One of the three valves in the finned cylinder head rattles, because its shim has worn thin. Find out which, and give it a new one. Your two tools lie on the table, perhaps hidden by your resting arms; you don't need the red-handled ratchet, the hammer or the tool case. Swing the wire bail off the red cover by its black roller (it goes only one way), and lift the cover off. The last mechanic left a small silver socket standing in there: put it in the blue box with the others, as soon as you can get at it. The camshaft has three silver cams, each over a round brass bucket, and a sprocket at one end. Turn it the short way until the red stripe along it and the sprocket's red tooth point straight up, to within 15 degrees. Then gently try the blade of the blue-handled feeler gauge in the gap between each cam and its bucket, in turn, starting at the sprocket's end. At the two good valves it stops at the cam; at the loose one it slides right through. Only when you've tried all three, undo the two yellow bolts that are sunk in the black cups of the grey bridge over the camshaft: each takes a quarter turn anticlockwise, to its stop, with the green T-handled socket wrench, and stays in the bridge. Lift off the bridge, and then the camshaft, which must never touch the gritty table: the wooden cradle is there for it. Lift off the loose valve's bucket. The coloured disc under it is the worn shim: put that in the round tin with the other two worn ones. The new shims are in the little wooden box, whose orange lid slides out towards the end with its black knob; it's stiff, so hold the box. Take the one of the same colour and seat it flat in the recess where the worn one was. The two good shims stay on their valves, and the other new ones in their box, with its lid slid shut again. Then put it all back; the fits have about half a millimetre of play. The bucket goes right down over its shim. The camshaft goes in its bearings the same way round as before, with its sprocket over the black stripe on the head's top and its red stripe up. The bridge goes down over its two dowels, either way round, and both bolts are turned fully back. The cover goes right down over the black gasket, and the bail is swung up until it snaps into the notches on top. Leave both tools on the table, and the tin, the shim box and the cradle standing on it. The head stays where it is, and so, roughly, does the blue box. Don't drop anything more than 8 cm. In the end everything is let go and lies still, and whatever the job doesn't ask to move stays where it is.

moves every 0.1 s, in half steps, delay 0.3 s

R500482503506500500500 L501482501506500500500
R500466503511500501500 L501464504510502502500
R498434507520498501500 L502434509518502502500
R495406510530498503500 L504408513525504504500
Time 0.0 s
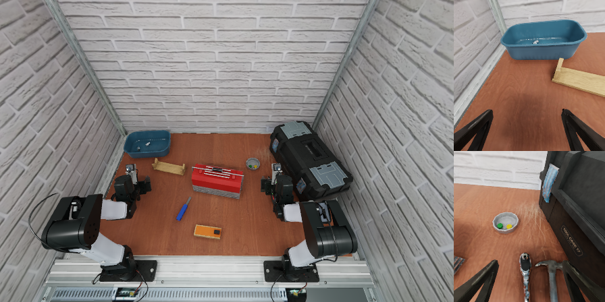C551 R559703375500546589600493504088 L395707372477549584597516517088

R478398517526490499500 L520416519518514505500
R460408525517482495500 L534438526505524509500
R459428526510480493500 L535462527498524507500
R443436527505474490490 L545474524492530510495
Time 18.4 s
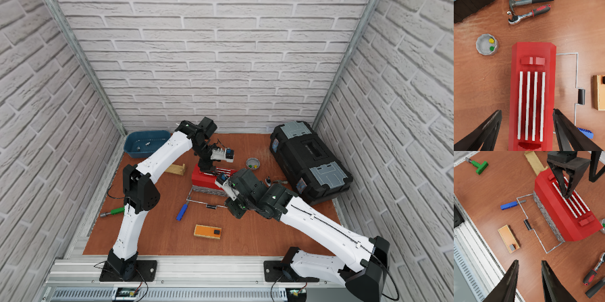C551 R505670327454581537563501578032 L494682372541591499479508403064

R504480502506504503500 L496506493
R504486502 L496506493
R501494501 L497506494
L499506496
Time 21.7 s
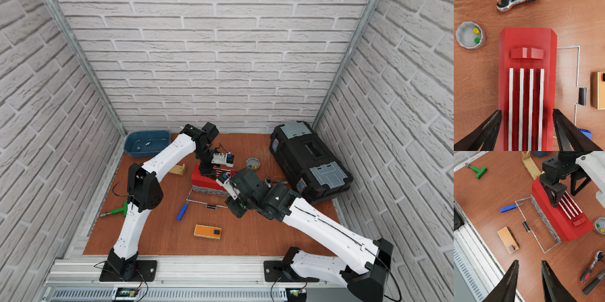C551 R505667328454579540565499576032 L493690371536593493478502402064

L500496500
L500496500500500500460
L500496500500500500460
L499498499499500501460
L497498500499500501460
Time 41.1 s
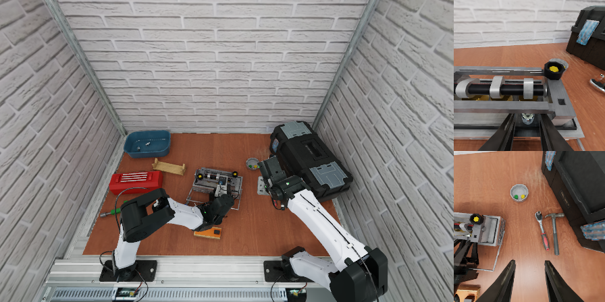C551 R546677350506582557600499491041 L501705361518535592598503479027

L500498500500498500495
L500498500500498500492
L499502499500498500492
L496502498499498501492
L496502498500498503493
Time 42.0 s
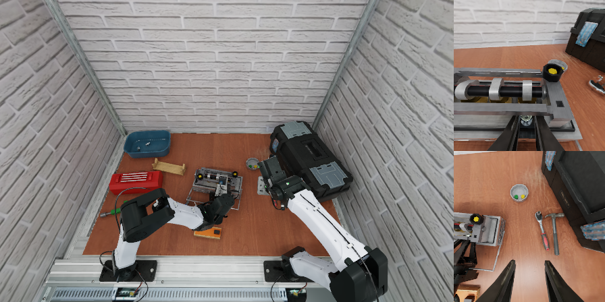C551 R546677350506582557600499491041 L502705362519535592598503479016

hold
hold
L499498499499500501500
L497492497
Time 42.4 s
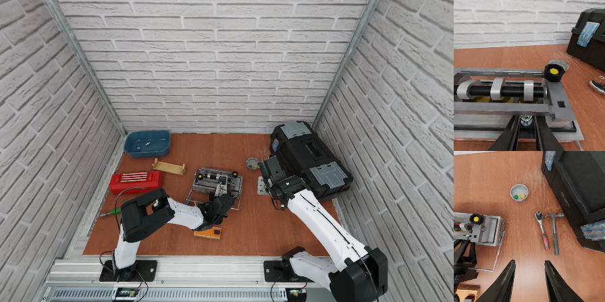C551 R546677350506582557600499491041 L501705362518535592598503480016

L499490496
L499486493
L500484492
L499482490
L499482487
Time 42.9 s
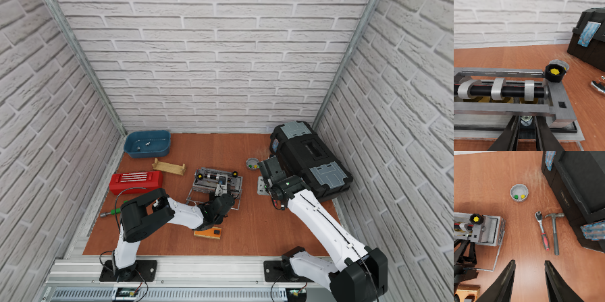C551 R546677350506582557600499491041 L501705362517535592598503481016

L499484484
L500484482
L498484477
L496484471
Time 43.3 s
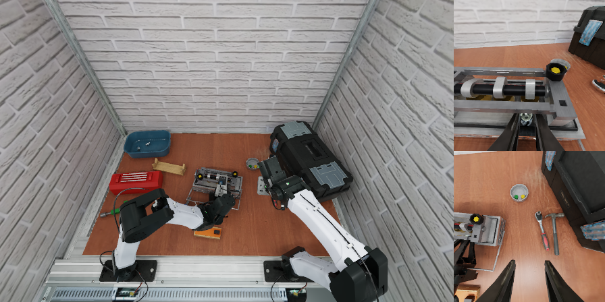C551 R546677350506582557600499491041 L501705361516536592598504481016

L492484464
L492484456
L490482450501504504500
L494488449498506507500
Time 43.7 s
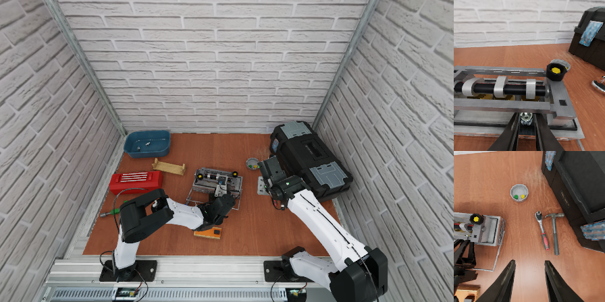C551 R546677350506582557600499491041 L501704361516536592598503482016

L495478464500504503500
L491464478502500496500
L489464485503498494500
L492470491503500494500
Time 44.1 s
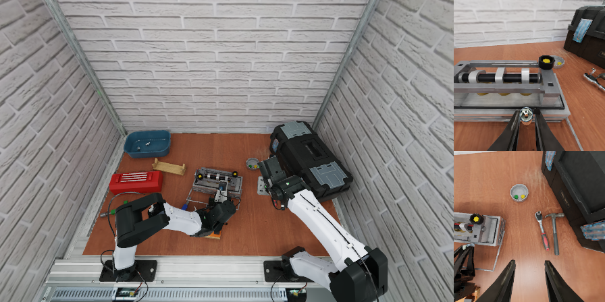C551 R546677350506582557600499491041 L501704354518537591598505479016

L493482493
L492488494
L495486494
L496484496
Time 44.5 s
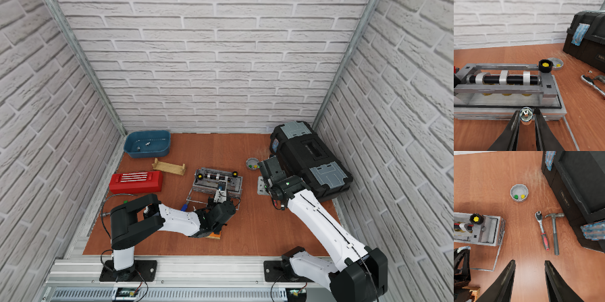C551 R546677350506582557600499491041 L501701353518536592598504480016

L499482496
L500486497
L501494499
hold
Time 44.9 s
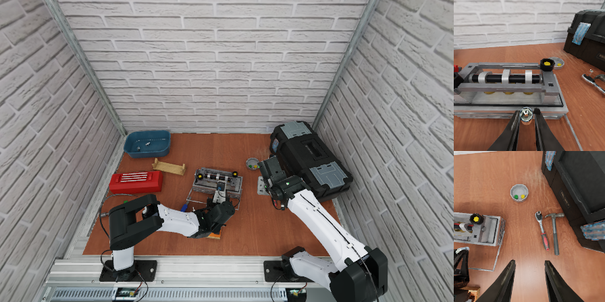C551 R546677350506582557600499491041 L500701353518536592598504480016

hold
hold
hold
hold
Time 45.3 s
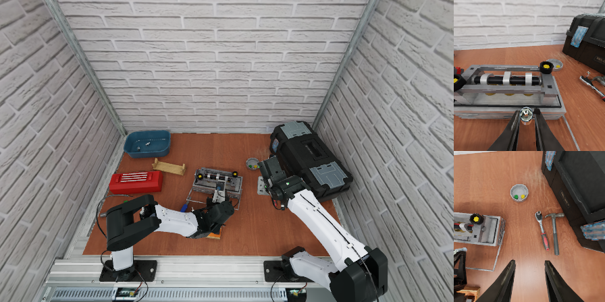C551 R546677350506582557600499491041 L500699352518535592598503479016

hold
hold
hold
L500486500500500497500
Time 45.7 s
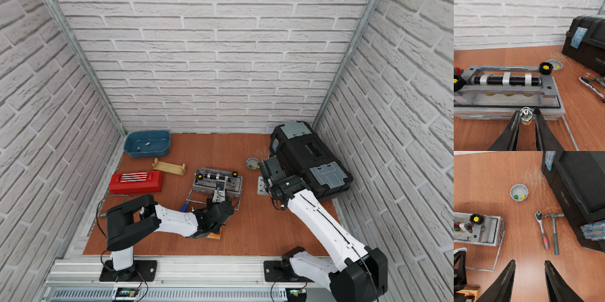C551 R546677350506582557600499491041 L500699352518535592598503479016

L503470500502500493500
L500440506505500488500
L498414513507498481500
L496410514508498479500
L497418527505498485500
L495426542503496489500
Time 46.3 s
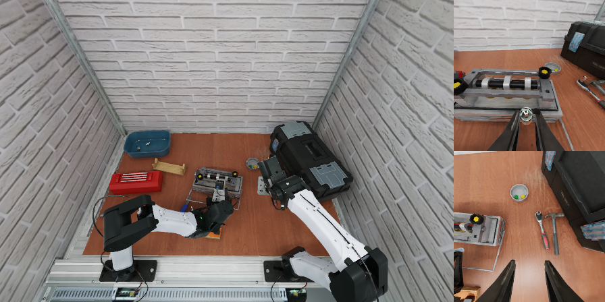C551 R546677350506582557600499491041 L500695353520533592598499479016

L494440568499494496500
L494452580496496501500
L498470566494500505500
L495490566491502511500
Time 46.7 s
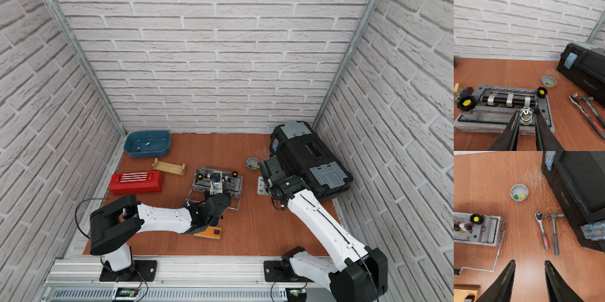C551 R546677350506582557600499491041 L499683356520527594598492482016

L495510569488502516500
L491518583486502518500
L494522565486502515500
L490526560485504513500
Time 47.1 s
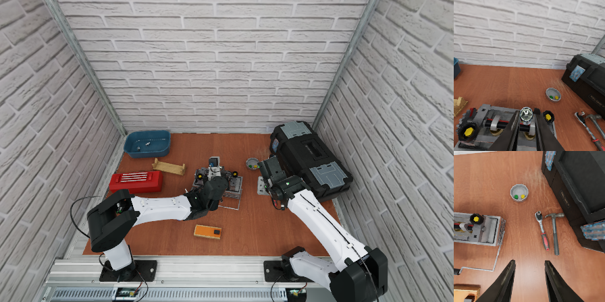C551 R546677350506582557600499491041 L497676368516527595599491486016

L488524565484504515500
L485522578484502515500
L485520564487502512500
R488496505 L478524560485502511500
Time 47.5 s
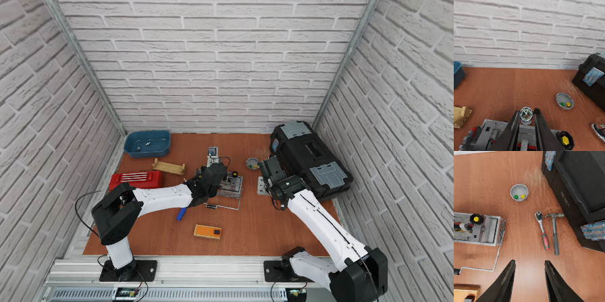C551 R546677350506582557600499491041 L493677380511533594599497489016

R477492510499502501500 L476526560484504512500
R467488517 L472522574482502510500
R472488517 L476520560485502508500
R466486522500508503500 L473522557484502509500
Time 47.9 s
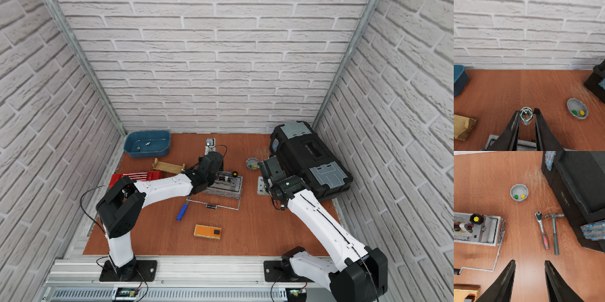C551 R545677350506582556600500491041 L488678390508538592600501491016

R458484525497512503500 L469526555484504509500
R443482532498512504500 L462526569481502509500
R458488525499512501500 L467524554484502506500
R456492520499514501500 L463524552484502506500
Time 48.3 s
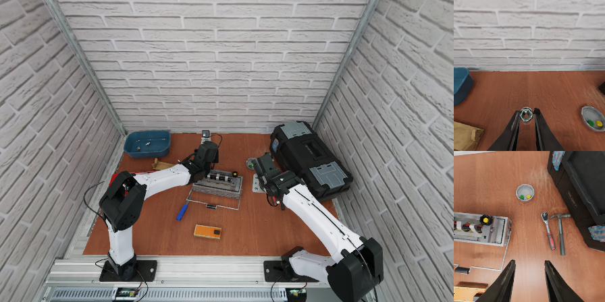C551 R540676352504583555600501491041 L482678399504542591600503494016

R445492520499516501500 L461526549484502506500
R425490527500516503500 L454526560483502505500
R446494521499514501500 L462524548486502505500
R451498517500514500500 L454524547484502503500
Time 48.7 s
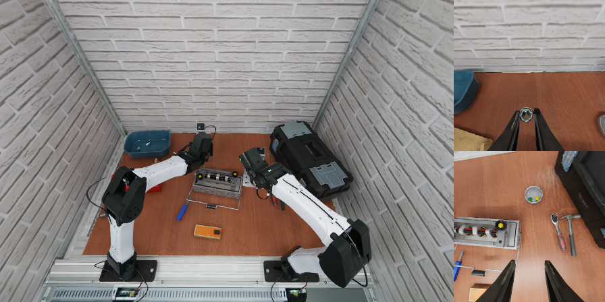C551 R530674356503584553599504488041 L475679409501547588600506496016

R445500514500516500500 L454526544484502503500
R424502514500514500500 L446524554483502502500
R444506513500514500500 L457524542486502502500
R449510509500514497500 L450526537484502501500
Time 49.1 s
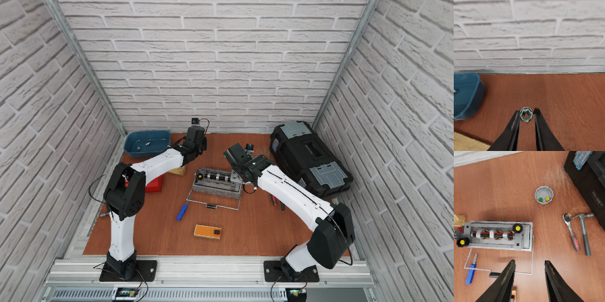C551 R519673359503585553598507484041 L466680416498551586600508498016

R446510506501516499500 L449526536483502502500
R425510506501514499500 L438526545482502500500
R445514504501512499500 L453522537486502499500
R449518500502514496500 L445526531486502499500
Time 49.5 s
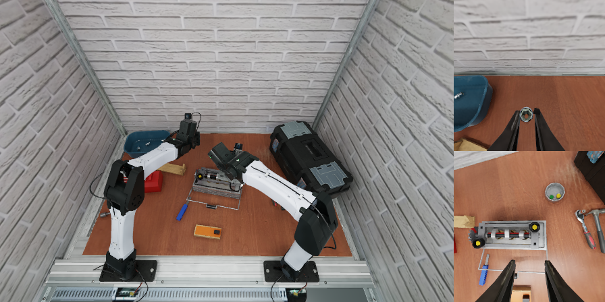C551 R509674360503586552598508481041 L457681422495554584600509500016

R448518496502514496500 L443530530483502499500
R428520495504514496500 L433528536482502498500
R448520496504512496500 L450524529485502498500
R452526492503512494500 L442528522485502498500
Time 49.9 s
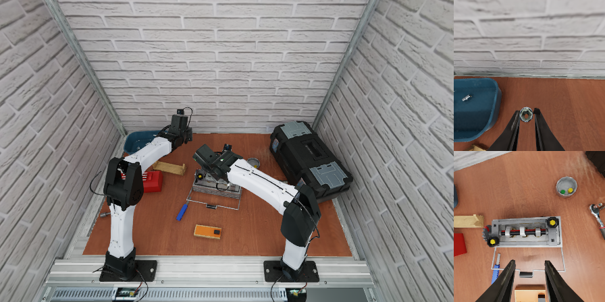C551 R496675360503586551597510477041 L447682428493559581600510501016

R450526489504514496500 L440530519483504496500
R431528486506514497500 L432532526483502496500
R448528487504510496500 L448528520486502496500
R456532484503512494500 L440530517486502496500
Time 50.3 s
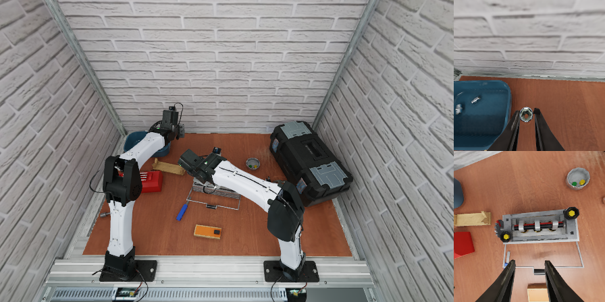C551 R487678358503586551596512474041 L437683432491562578599509503016

R454532482506512495500 L438534512485502495500
R439536477507512496500 L430534518485502492500
R454534479506510495500 L444530513486502494500
R460538477505510493500 L439536510485502492500
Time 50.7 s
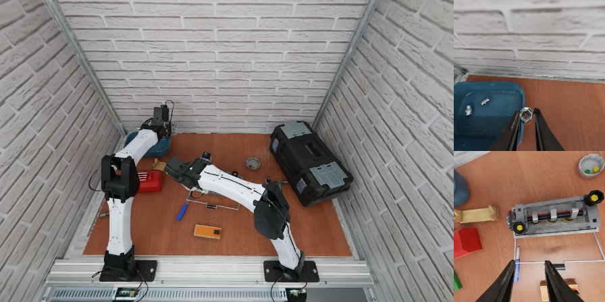C551 R477681355503586552595514472041 L426684435490565575599509505016

R460538477507512493500 L440540505483502493500
R446542470509512495500 L432544508483502491500
R462540473507510493500 L447542504485502492500
R470546473506508492500 L445554499483502491500
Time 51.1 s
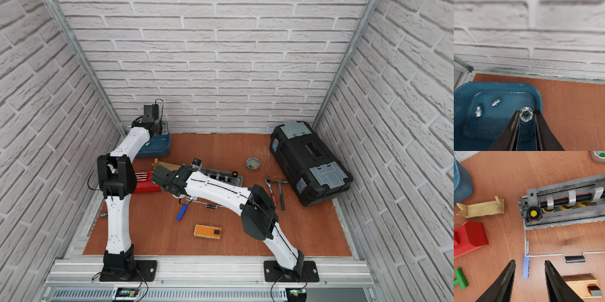C551 R466686350503585553594516469041 L414686438490569571599508507016

R479546476508510490500 L448562496481502490500
R469550474509510492500 L444570497479502489500
R477544478508508490500 L458558498483502491500
R484560477506506486500 L471572491482502492500
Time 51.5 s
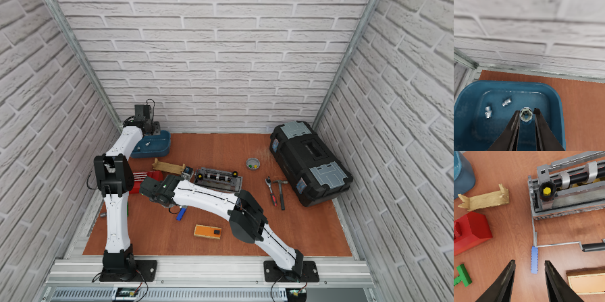C551 R458691345503584553593518467041 L403691438490573567599506508016

R494566481507506483500 L489576491482504492500
R494570484505506482500 L496580493482504492500
R498558486507504483500 L500568494485504492500
R506552492504504483500 L505560493488504492500
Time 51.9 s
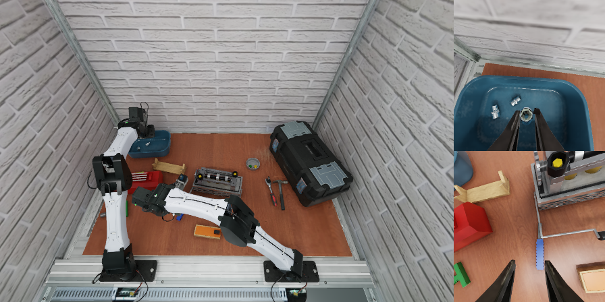C551 R452698341505584554592517465041 L395699437489578562599506510016

R514544498505504482500 L504548496490504492500
R516544499505504482500 L503546497490504492500
R516546499505502482500 L502552496490502492500
R516538499504500483500 L502550496490502492500
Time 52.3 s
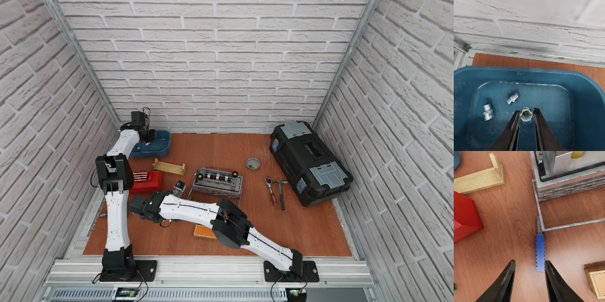C551 R451705338508584553592514464041 L396706437491581558600505508016

R516534499504500483500 L502542496492502494500
R517536498504500483500 L500540494492502494500
R517540498505500482500 L500542494492502494500
R518540500505500482500 L500544494490502492500
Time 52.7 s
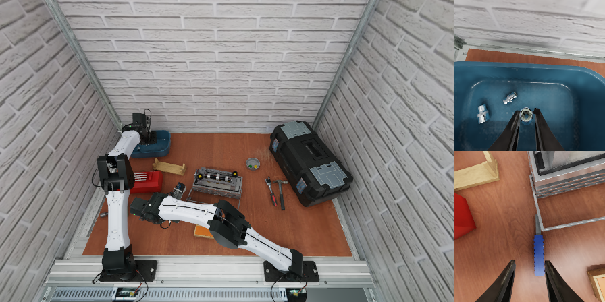C551 R451708338511584553592511463041 L396710436492583556600505508016

R518538500504500483500 L500544494490502492500
R517532498504500483500 L500538494492502494500
R516528499505500485500 L500528494495502494500
R516526499505500485500 L500520497495500494500
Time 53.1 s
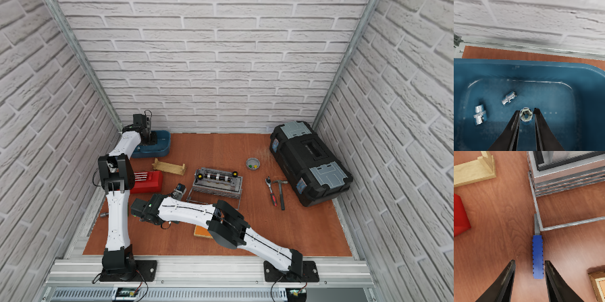C551 R452711338512584552592509463041 L396713436492584554600505508016

R516524499505500485500 L500520497495500494500
R516520499505500488500 L500520497495500494500
R513518499503500489500 L500520497495500494500
R510508499503500492500 L499520496495500494500
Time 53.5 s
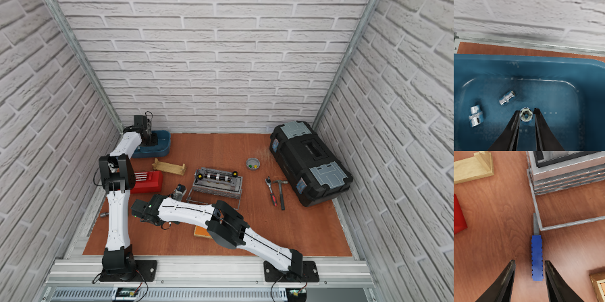C551 R452712338514584553593508463041 L396714436492584554600505507016

R507504499 L499514496
L497506497
hold
R499496501 L501496501
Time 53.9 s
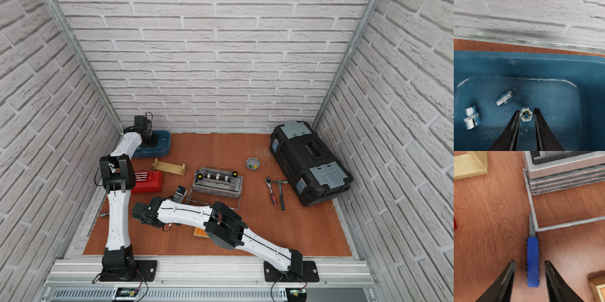C551 R454714338518582554593503463041 L396717435494585552600503507016

R497496500 L501496501
L501496501
L501496501
L501496501
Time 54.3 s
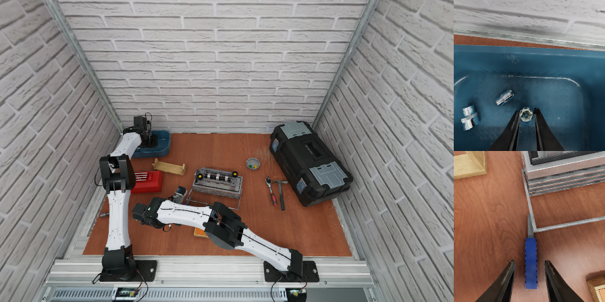C551 R454714338519582554593503463041 L396717435495586551600502507016

L501496501
L501496501
L501496501
L501496501
R500510500499500499500 L501496501
R501518499497500497500 L501496501
R503524497497498494500 L501496501
R506524497497498494500 L499496501
R503526497497498494500 L499496501
R503526497497498494500 L499496501
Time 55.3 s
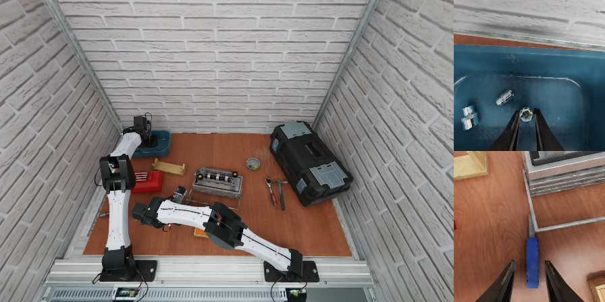C551 R454714338519582554593503463041 L396717435495586551600502507016

R503530497497498494500 L500496503
R500532497497498494500
R500524497
R499518499
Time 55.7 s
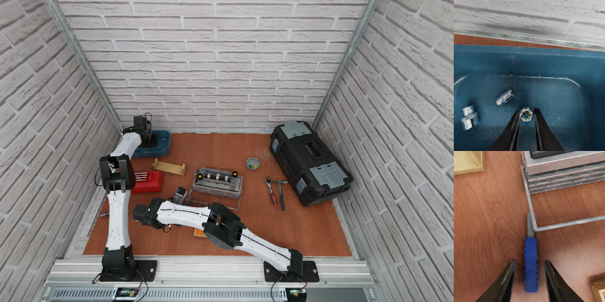C551 R454717338520582554593501463041 L396717435495586551600502507016

R499510499
R499510499
R499510499
R499510499
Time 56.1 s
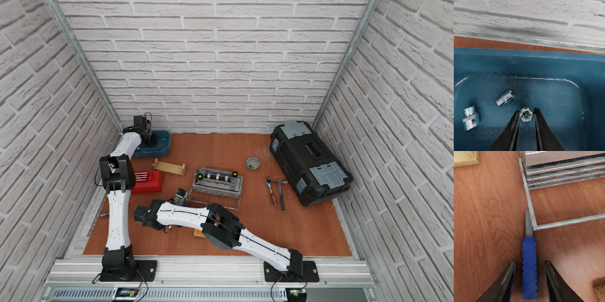C551 R454719338521582553593500463041 L396716436495585552600502507016

R499510499 L500504497
R499508499 L500504497
R501508499 L500504497
R501506499 L500504497
R501504499 L500504497
R503504497 L500504497
R504504499 L500504497
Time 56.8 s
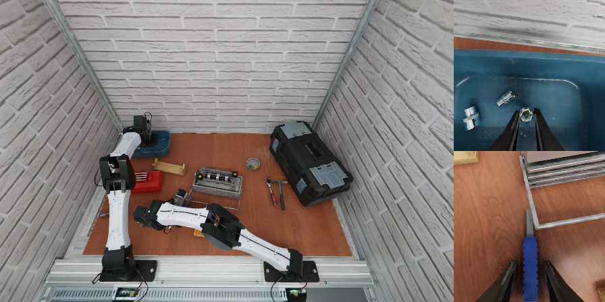C551 R454720338521582554593500464041 L396716436495585552600502507016

R503502497 L500504497
L500504497
L500504497
hold
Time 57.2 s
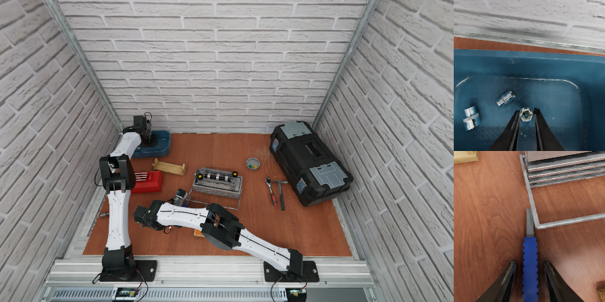C551 R454720338521582553593499464041 L396716436495585552600502507016

hold
hold
hold
R500498500500500500460 L500496500503500500515
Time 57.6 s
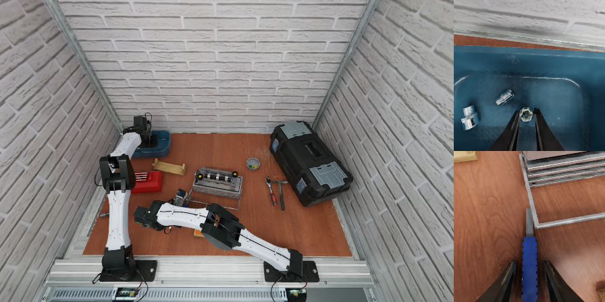C551 R454720338521582553593499464041 L396717435495586551600502507016

R500498500499500499460 L501496501503500500515
R500498500500500500482 L500492503503500500510
R500498500500500500482 L500480508
R500498500500500500482 L498478507
L500478508
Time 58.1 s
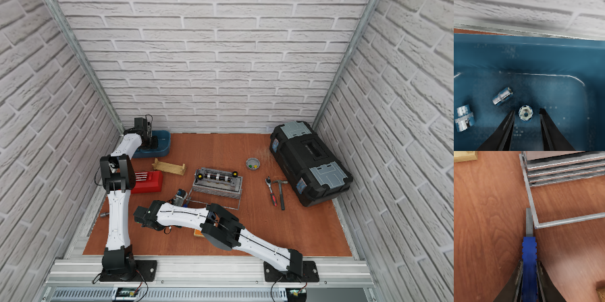C551 R454720338521582553593499464019 L396719434495586550600502507030

L500480506
L500480506
L500482506
L498486504
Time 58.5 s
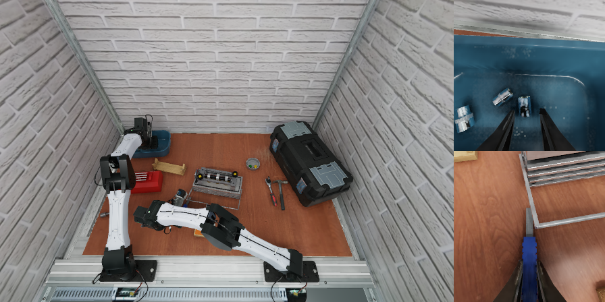C551 R454720338521582553593499464019 L396719435495586551600502507030

L500494503
hold
hold
hold
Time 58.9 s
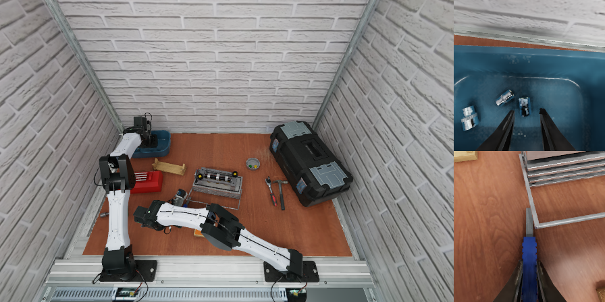C551 R454720338521582553593499464019 L396717435494585552600502507030

R500492497500502500490 L500484503503500500500
R502484496500504500490 L498466504506500500500
R504480480 L498438507511500501500
R509482468501504501490 L500412508515500502500
R510488469 L501426507513500502500
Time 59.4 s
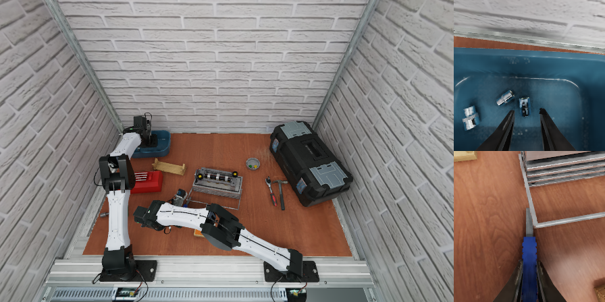C551 R454720337522582553593499464019 L396716436494585553600502507030

R513482464 L517432498508510500500
R507468481501506504490 L516470494501510501500
R506468489500506506490 L512498489496510501500
R503468497501504507490 L509514489494506500500
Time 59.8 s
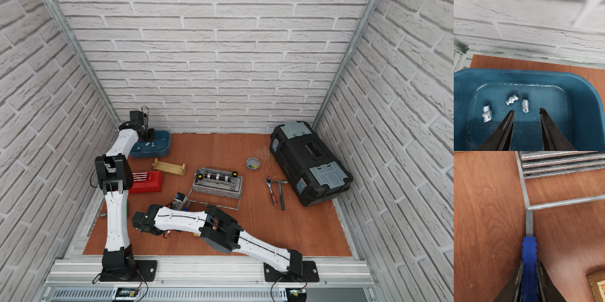C551 R455720333524582553593496464019 L396703437494580559600502507030

R500468503502504509490 L509520489492506500500
R498468504502504509490 L508522488492504500500
R500468503502504509490 L508520488492504500500
R500470503503502506490 L508518490493504498500
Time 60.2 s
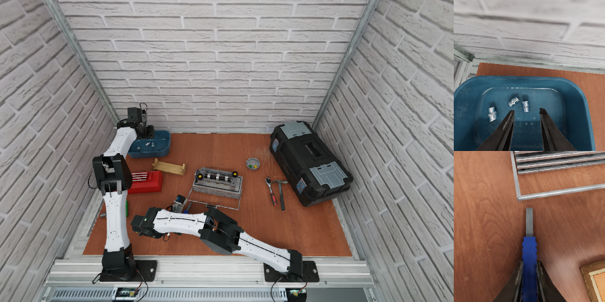C551 R456720330525582552593495464019 L396699438494578562600503505030

R500476503 L506516492496502498500
R500488503 L506514495
L503512497
R503504503
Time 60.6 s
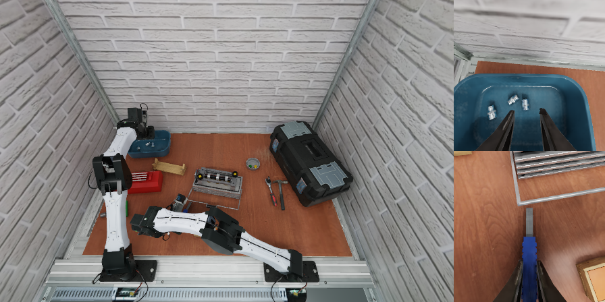C551 R456717330523582552593498462019 L397699437495579561600503504030

R503504503 L500498503
R501504501 L500498503
R501504501 L498498504
R501504501 L498496504
